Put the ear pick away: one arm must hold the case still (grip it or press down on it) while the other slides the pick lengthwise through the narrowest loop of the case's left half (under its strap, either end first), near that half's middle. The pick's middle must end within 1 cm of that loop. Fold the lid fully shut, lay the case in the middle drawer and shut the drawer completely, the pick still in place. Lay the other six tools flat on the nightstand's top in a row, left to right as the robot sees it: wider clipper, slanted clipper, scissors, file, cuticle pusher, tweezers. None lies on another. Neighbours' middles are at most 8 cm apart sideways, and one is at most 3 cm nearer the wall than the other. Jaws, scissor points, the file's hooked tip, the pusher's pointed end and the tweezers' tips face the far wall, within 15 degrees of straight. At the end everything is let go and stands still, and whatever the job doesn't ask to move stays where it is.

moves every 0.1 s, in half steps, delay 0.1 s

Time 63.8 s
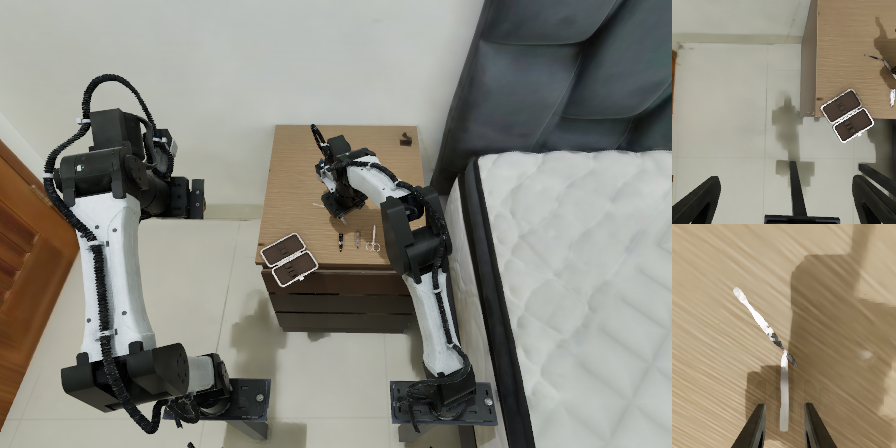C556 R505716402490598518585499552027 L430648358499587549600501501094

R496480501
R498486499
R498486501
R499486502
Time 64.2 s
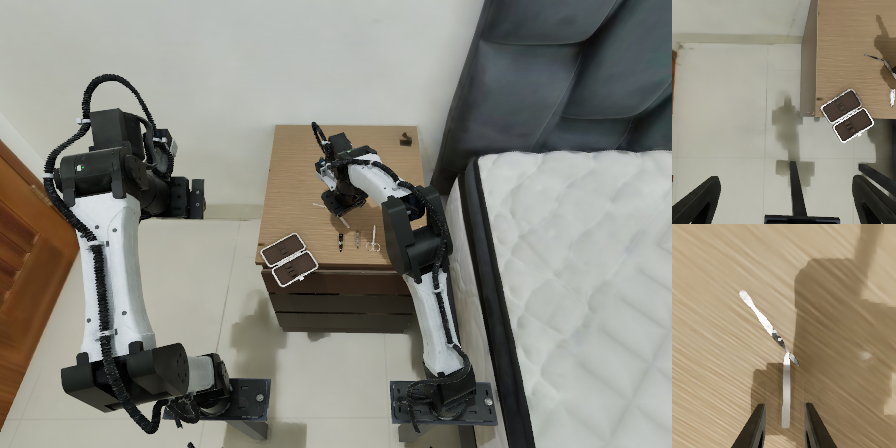C556 R504715402488598517585501553027 L430648358499587549600501501094

R499486502
R499486502
R499488504
R499488502
R499488502
R499492502
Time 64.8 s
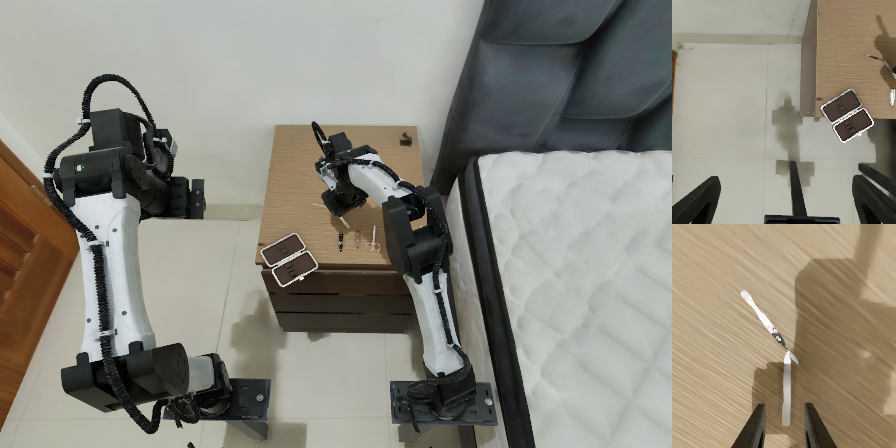C556 R504714402488598518585501553027 L430648358499587549600501501094

R499496502
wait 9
R501518504
R503530503
R501532504498500501500
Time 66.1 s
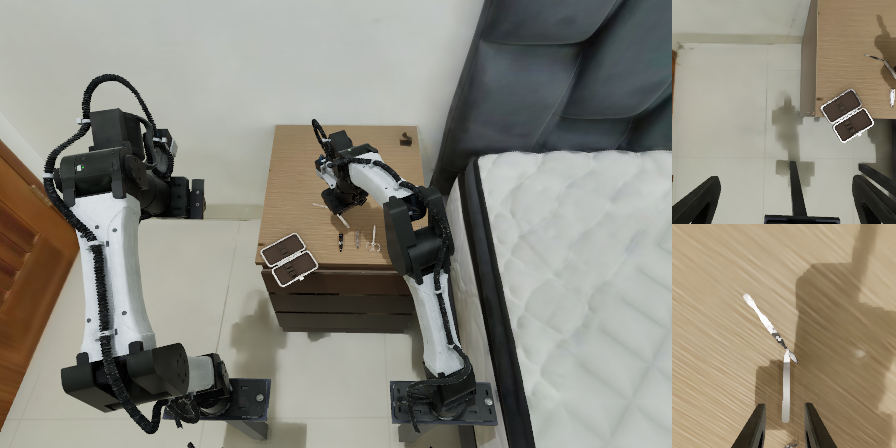C556 R504713403487597519585501553027 L430648358499587549600501501094

R502540501
R504548499
R503556497
R505558495494502500500
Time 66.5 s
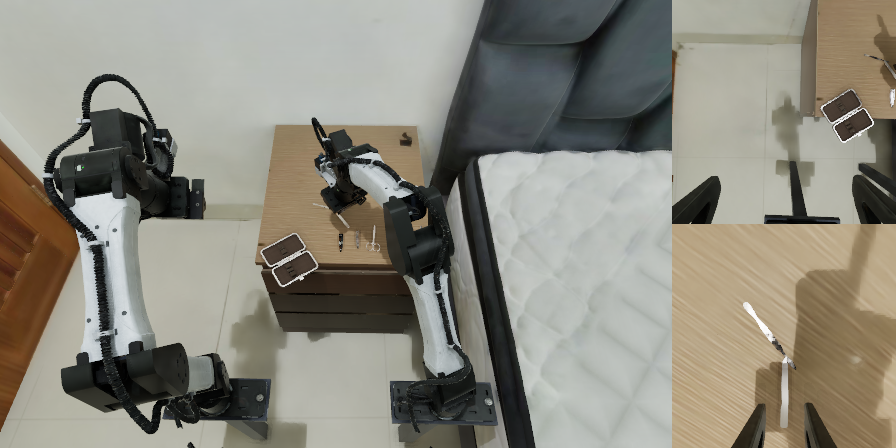C556 R504712404486597521585500553027 L430648358499587549600501501094

R508562491491502498500
R507566490491502498500
R507568490491500498500
R507572490491500496500
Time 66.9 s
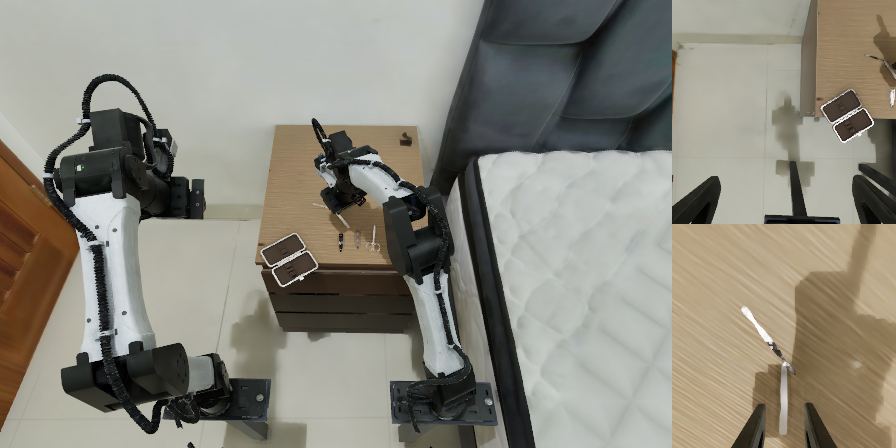C556 R503714405486596522585500553027 L430648358499587549600501501094

R507566490491500496500
R507562490491502498500
R509562487489502497500
R508562485489500497500
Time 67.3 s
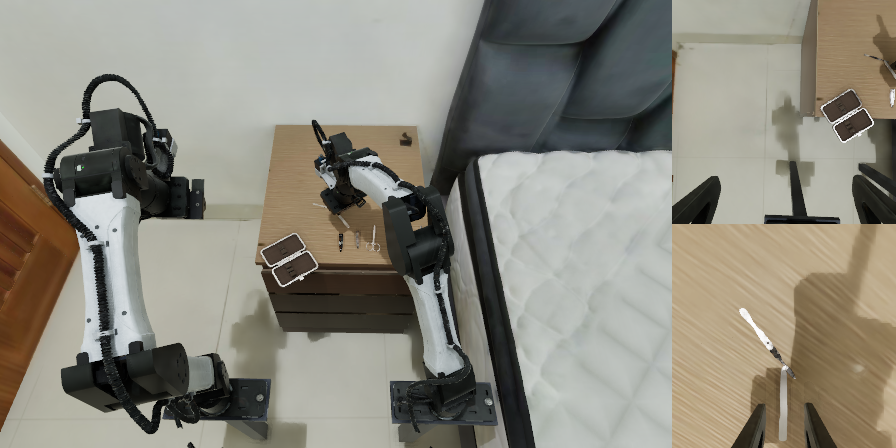C556 R503715405486596523585500553027 L430648358499587549600501501094

R509558487489500497500
R509558487489500497500
R509554487489502497500
R505536490493500498500
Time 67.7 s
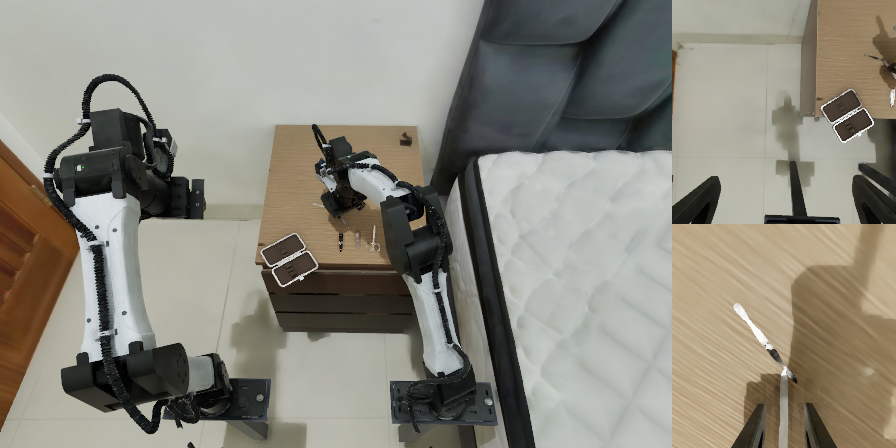C556 R504719404487597520585501553027 L430648358499587549600501501094

R501512498
R501508498
R501508498
R501508498
R501508498
R501508498
R501508498
R501508498
R501508498
R501508498
R501508498
R501508498498500501473
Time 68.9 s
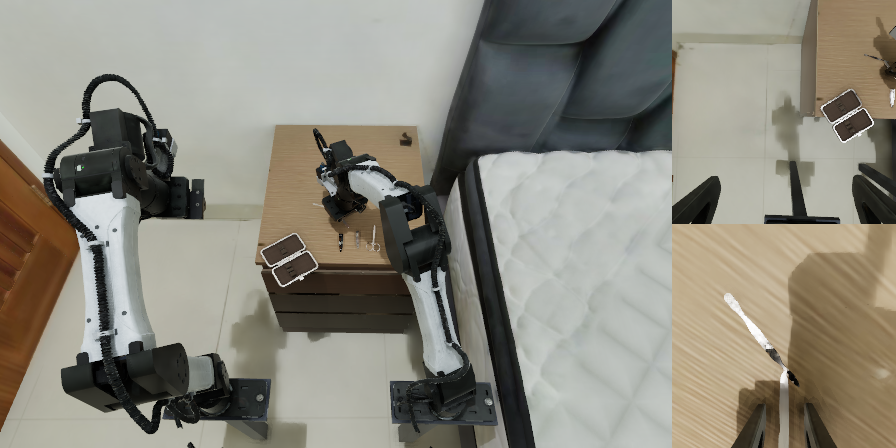C556 R504721403487597519585501552027 L430648358499587549600501501094

R501508498498500501473
R503508495498500499490
R505508496
R505508496
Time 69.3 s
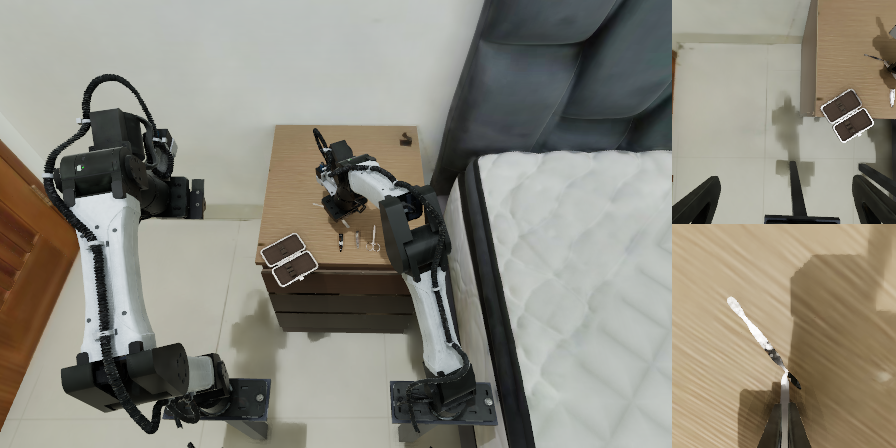C556 R504721404486597519585502553005 L430648358499587549600501501094

R505508496
R505484496
R505460496
R505446496
R504434499
R502428501
R502428501
R502440499
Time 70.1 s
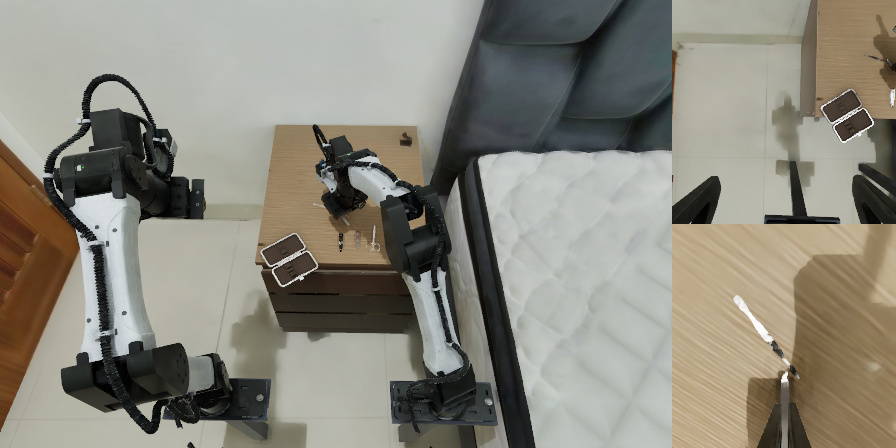C556 R504717403486598517585502553005 L430648358499587549600501501094

R502446499
R502452501
R501452504
R521440494506514500496
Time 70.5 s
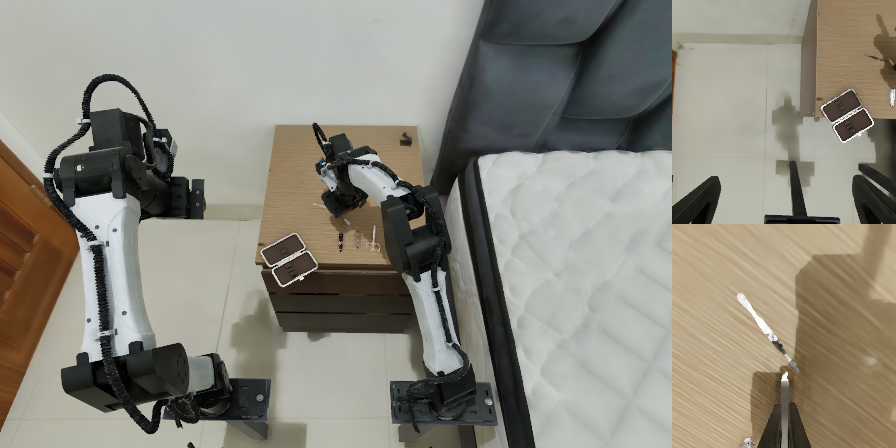C556 R504716403487598516585503552005 L430648358499587549600501501094

R541426484506526500496
R563426474506540500496
R578426467508548500496
R584440466508552500496
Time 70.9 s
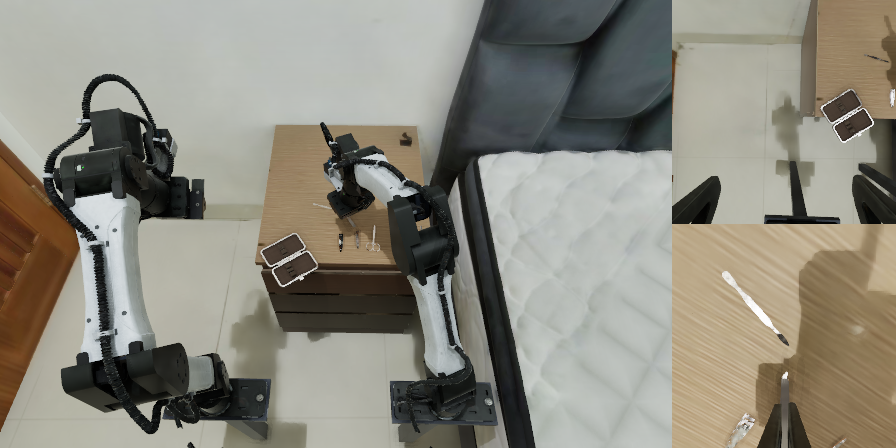C556 R510713399489598515590504543005 L430648358499587549600501501094

R583454470510554499496
R582464474513554501496
R581468477515554500496
R558464492516542499496
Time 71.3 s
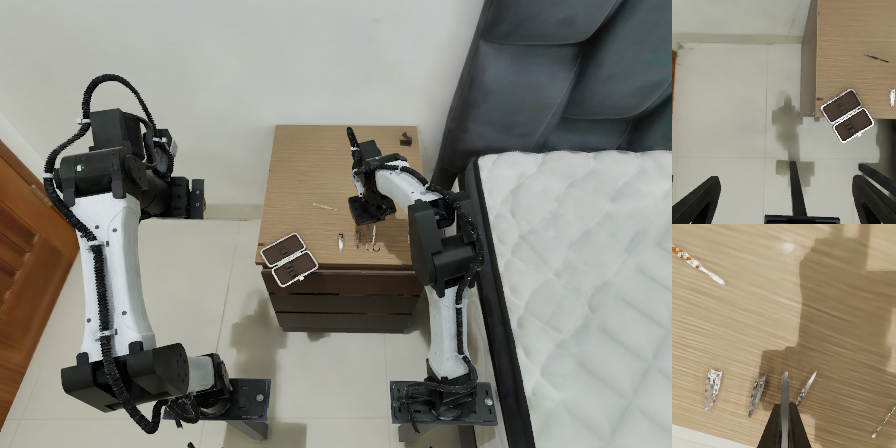C556 R523712391494599514598503520005 L430648358499587549600501501094

R549468498516536499496
R544472500518530499496
R546480493514528498496
R546478495514526498496
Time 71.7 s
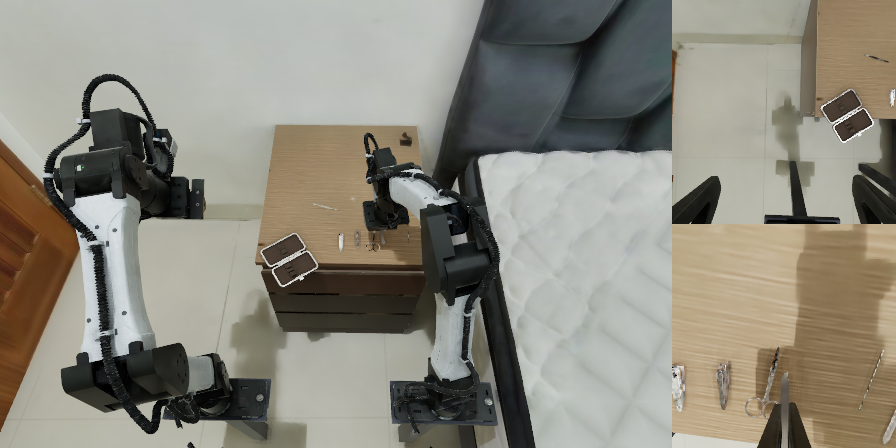C556 R531713387497599516600502504005 L430648358499587549600501501094

R533470505516520499496
R523474508516514499496
R517476510516508498496
R515480508514506498496
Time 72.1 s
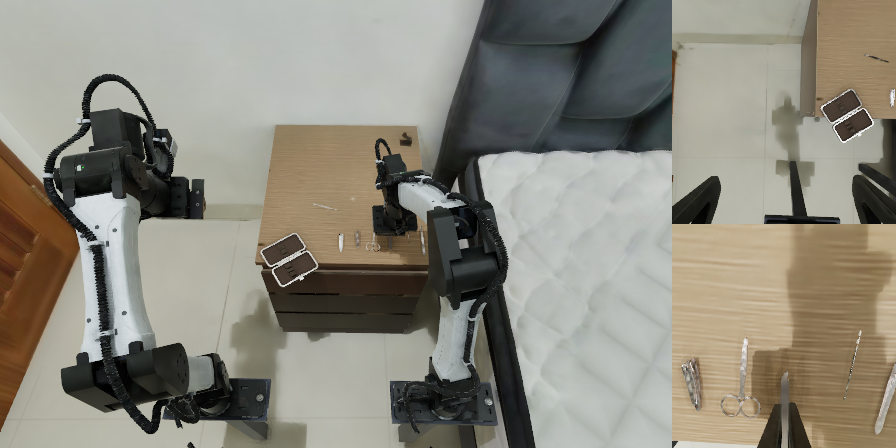C556 R535715385499599516600502496005 L430648358499587549600501501094

R515480508514506498496
R517480510514506498496
R515478510514506498496
R515476510514504498496
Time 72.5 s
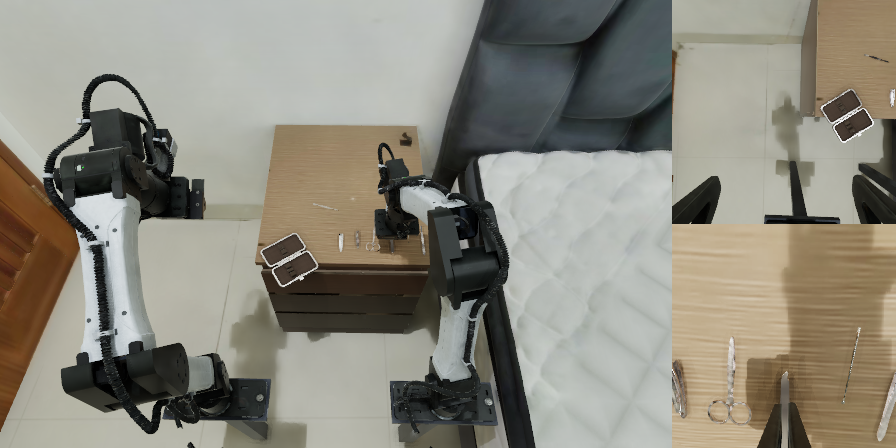C556 R537718384499599516600502494005 L430648358499587549600501501094

R512472511514504498496
R508468512514504498496
R506466513514502498496
R506464513514502498496
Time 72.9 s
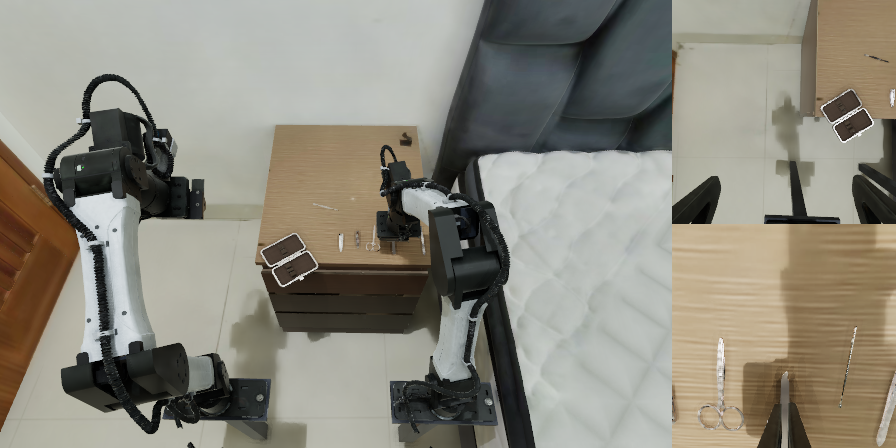C556 R538719384499599517600502493005 L430648358499587549600501501094

R505466511514502498496
R505464511512502499496
R505470511512502497496
R505482509508502498496
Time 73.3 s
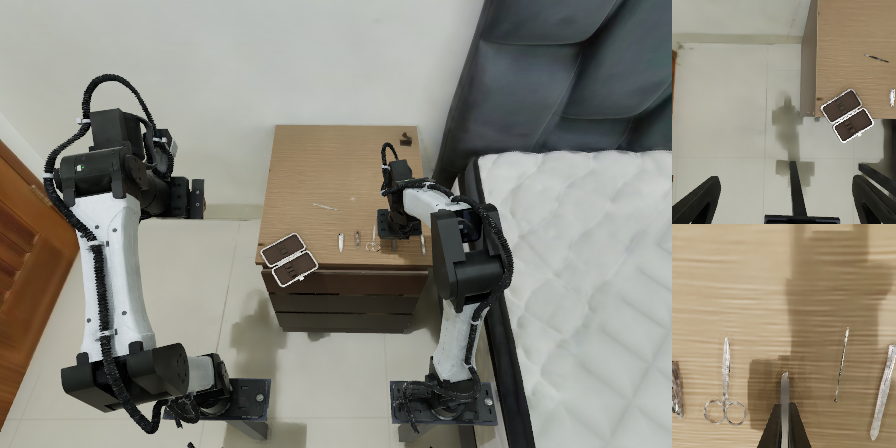C556 R538716385499598520600502493005 L430648358499587549600501501094

R504494505
hold
hold
hold
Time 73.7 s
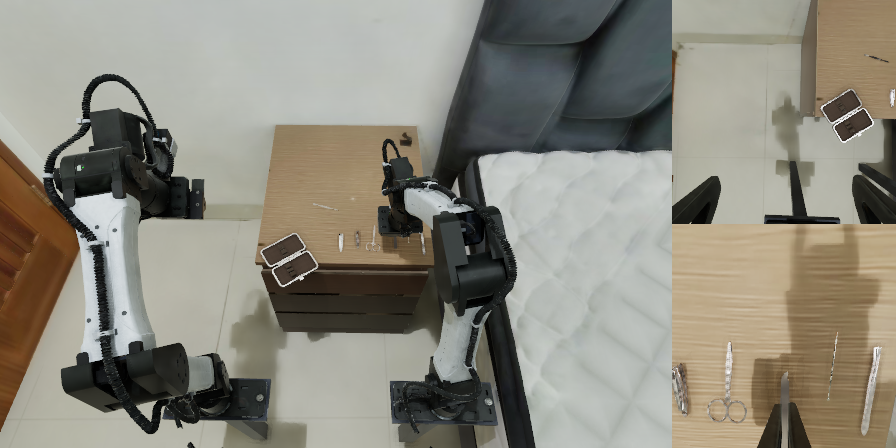C556 R538714386500597523600501493005 L430648358499587549600501501094

hold
R498518499
R497536497
R497542497
R498540499
R497538503
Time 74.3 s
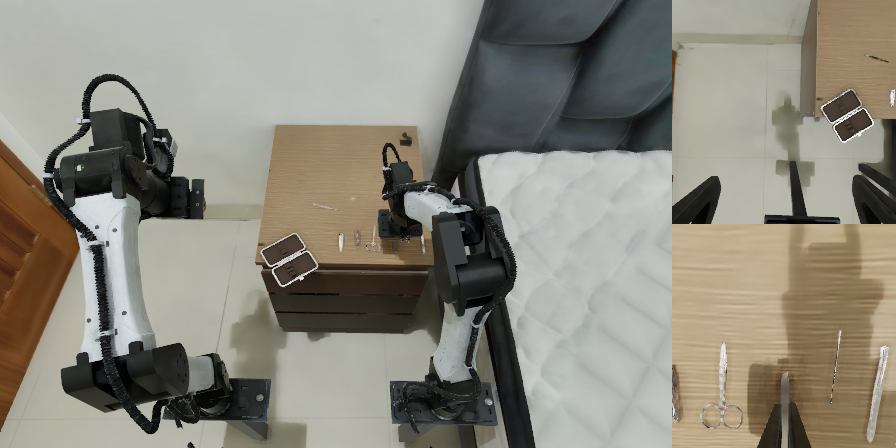C556 R539717385500597524600502492005 L430648358499587549600501501094

R496542501
R497542497494500500496
R498540494491500498496
R498534494491500498519
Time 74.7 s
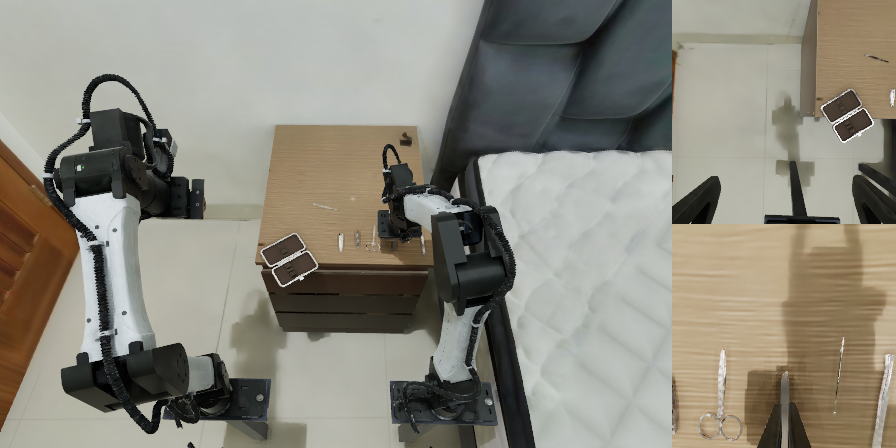C556 R538718386500597526600502492005 L430648358499587549600501501094

R498532494491500498519
R498530494491500498514
R498530494491498498500
R496524495494498500500
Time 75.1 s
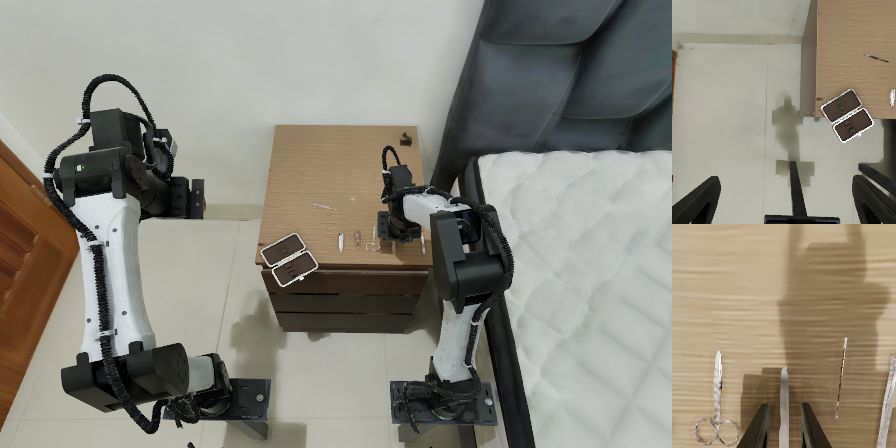C556 R539720386500597524600502492022 L430648358499587549600501501094

R498510499
R498508499 L517522510494494500493
R498508499 L535544519489488499493
R496508499 L537550521487486499500
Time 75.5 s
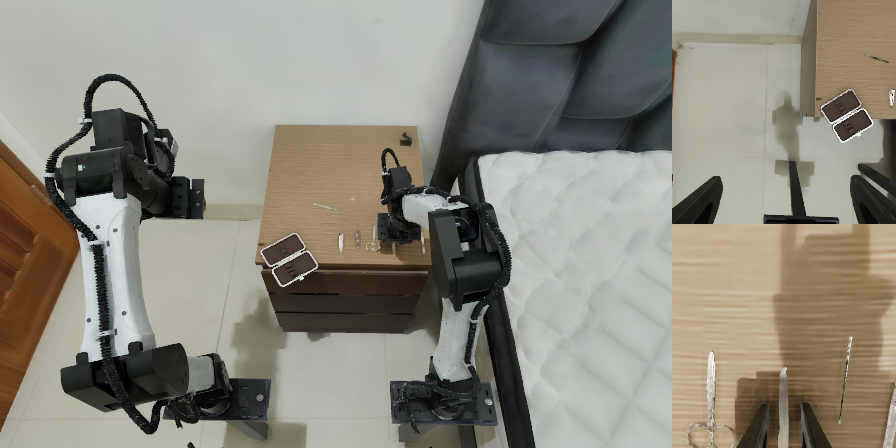C556 R539721385500597523600502492022 L432649358499588548600501501089

R496508499 L533560528487480499489
R498508499 L528562533488474501489
R498508499 L538570537486472502494
R498508499 L528558533488476503500
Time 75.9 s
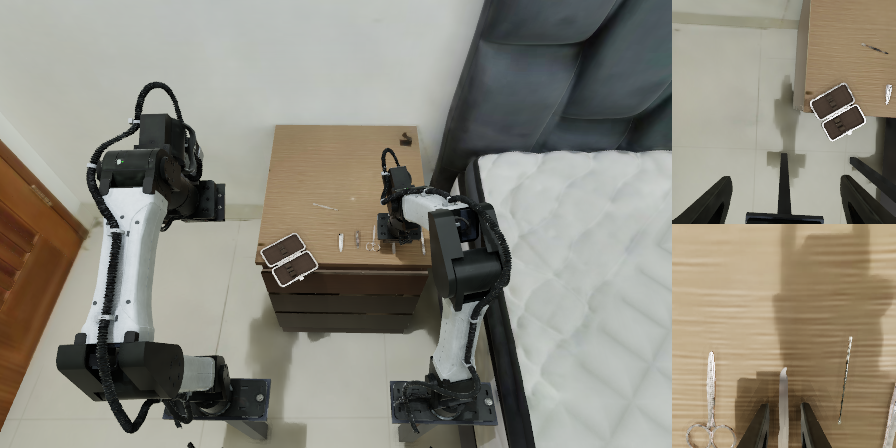C556 R539721385500597523600502492022 L440658361498591540600500505077

R496494499 L526558534490474503490
R498480499 L528560533490472501490
R498466499 L539570535488472501495
R498464499 L531560529488476501500
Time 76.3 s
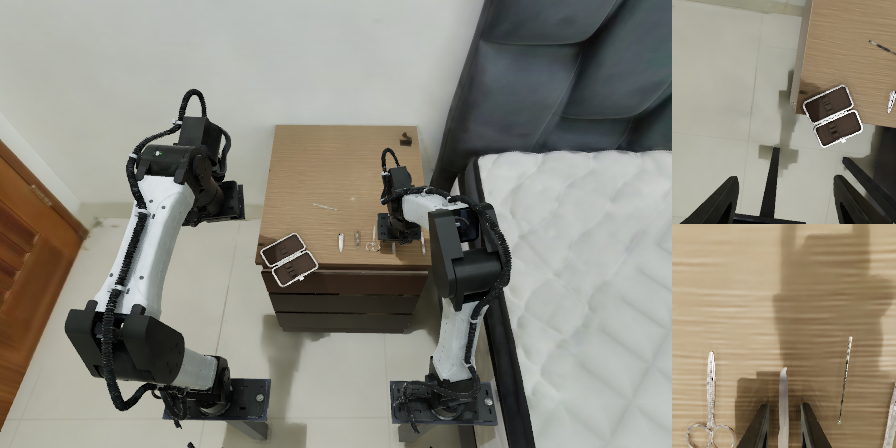C556 R539721385500597523600502492022 L447666365496594534599500514067

R496458501 L531562529488474501490
R498454499 L534564530488474501490
R497450497 L542574532485474500494
R497452497 L534562524488478501500
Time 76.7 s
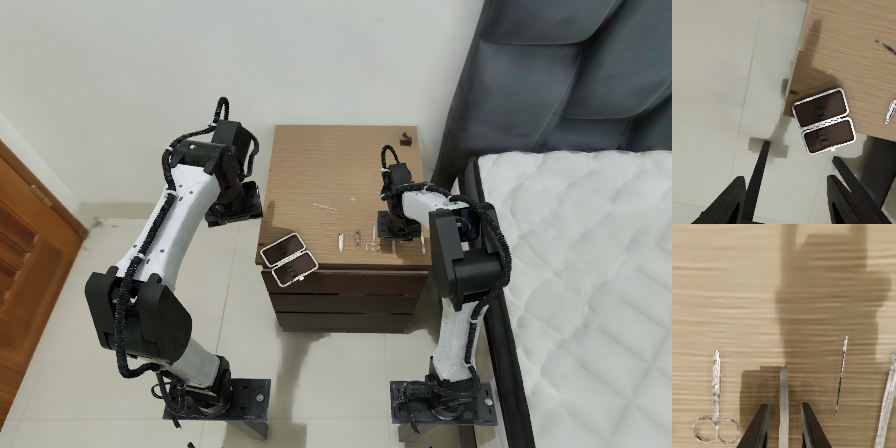C556 R539719386501598522600501492022 L454675369494596526597500523058

R497450497 L534562524488476501490
R498446499 L536564523487476499490
R496442501 L545574527485476500495
R496442501 L536560525487480499500
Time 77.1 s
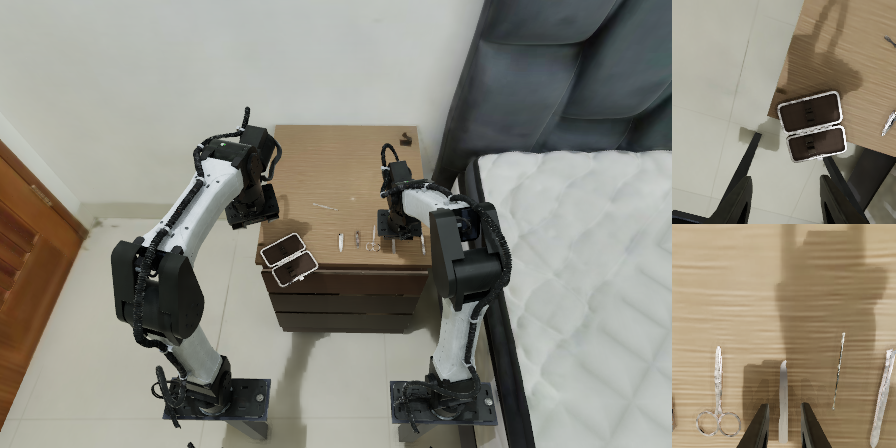C556 R539718385501598520600501492022 L460685372493598518595501531048

R505432503 L539554526491480498490
R513424501506500500500 L544550531493478496490
R519416501507500502500 L556558534490478493494
R518424499507500502500 L547552526490482495500
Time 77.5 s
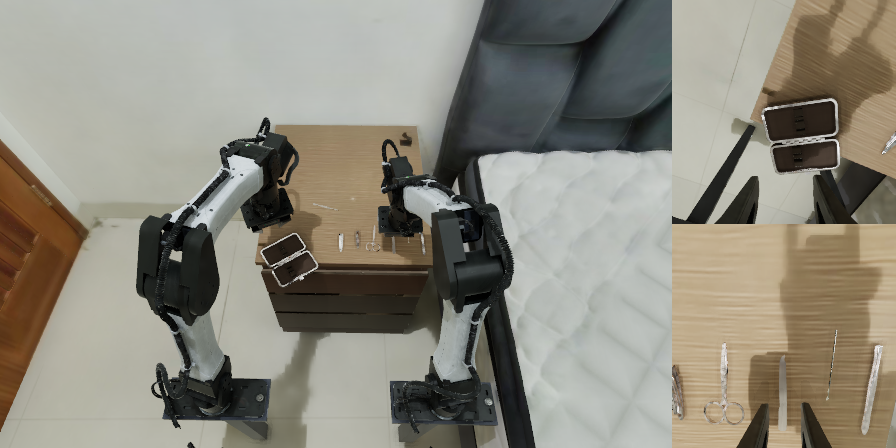C556 R539714386501598520600501491022 L466695376492599512592503540038

R529446498506500500500 L545552520490482493492
R532466497 L542546517490482493492
R534478496504500501500 L543546521490484493495
R531484493 L540546518490486495500
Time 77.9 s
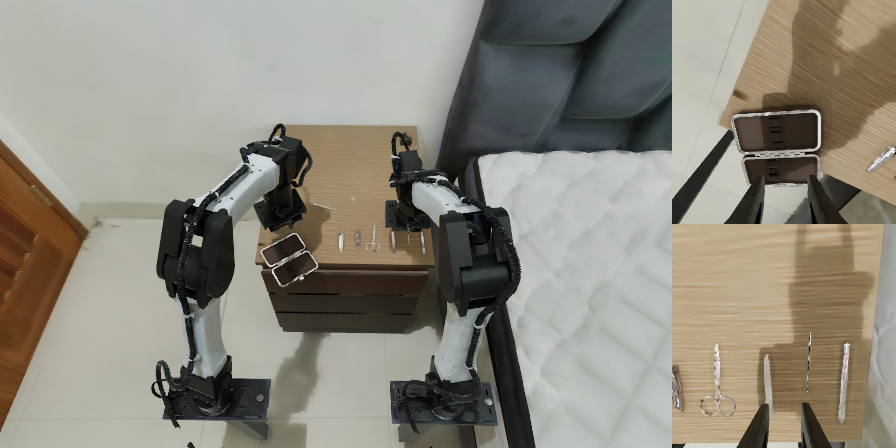C556 R544710387502598522599501488022 L472703380494600507588502547031

R523486491 L532538510491488496500
R511488495505496503500 L526530505493490496500
R504488499507494502500 L522524504493492498500
R501488502507494504500 L520524505493494498500
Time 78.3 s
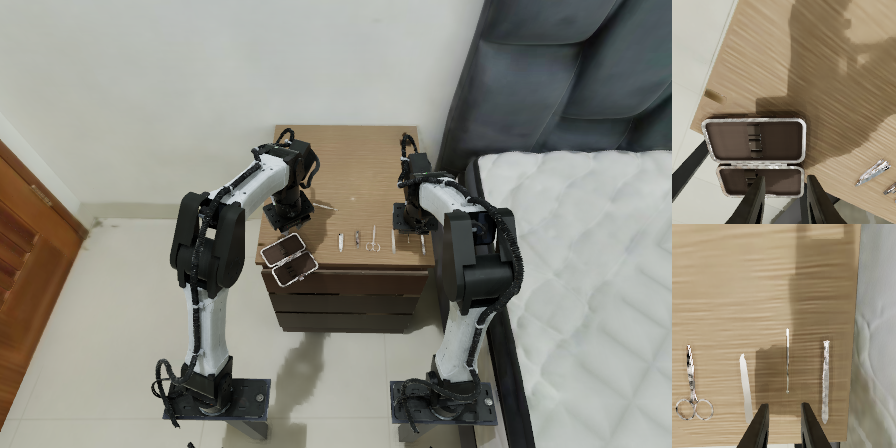C556 R548712386503598521599500487022 L476708382496600504586502551030

R499490502507496504500 L520524503493494498500
R499490502507496504500 L519526501493494498500
R499494502507496504500 L518524499491494498500
R500496500505496503500 L519526501492496500500
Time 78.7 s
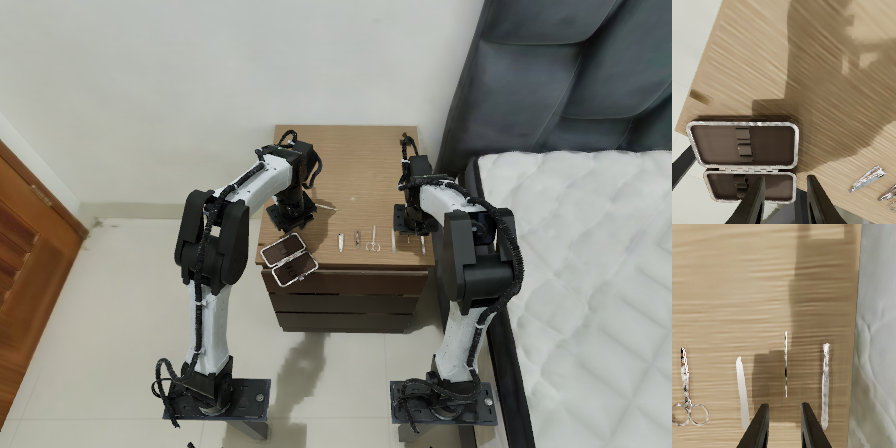C556 R548714386503598522599500487022 L477710383497600503585501553030

R498492501505496503500 L515520500494498500500
R498488501505496503500 L511516495494498500500
R498488501503496503500 L509512493494498500500
R498488499 L507512494494498502500
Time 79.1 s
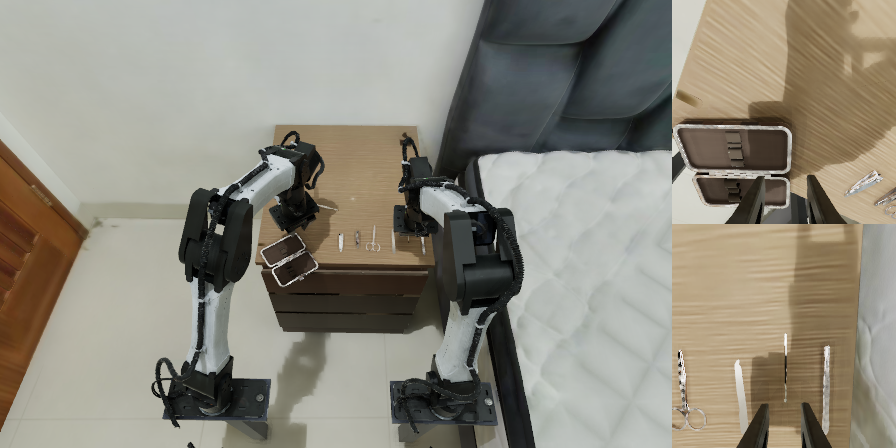C556 R548714386503597523599500487022 L479712384498600502584501554030

R498488499 L507512494494498502500
R498488499 L507512494494500502500
R499488498 L505510495
R499488498 L502506493
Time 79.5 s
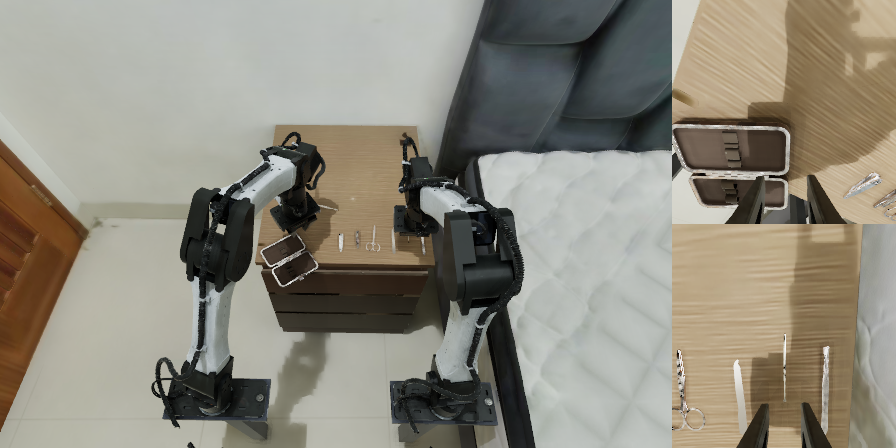C556 R548714386503597523599500488022 L479713384498600502584501555030

R498488499 L500502494
R495490497 L498498494
R495492497 L498498494
R497496497 L498500494
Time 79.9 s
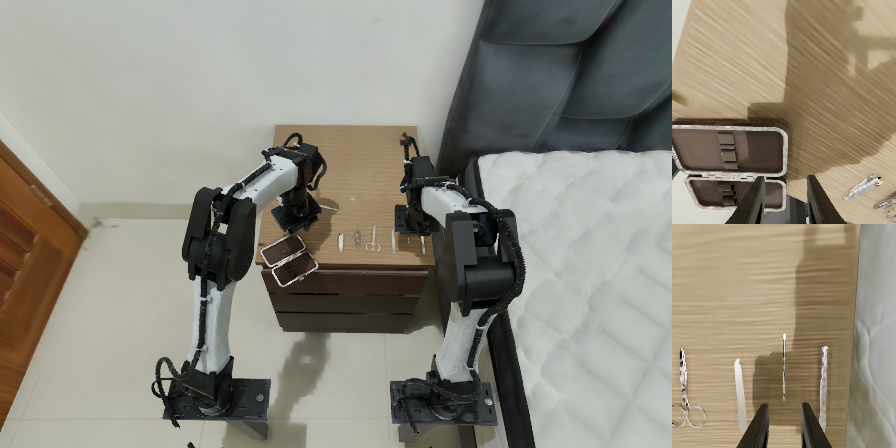C556 R549713386502597524599501489022 L480713384498600501584501554030

L498502492
L496502493
L496502495
L497502497
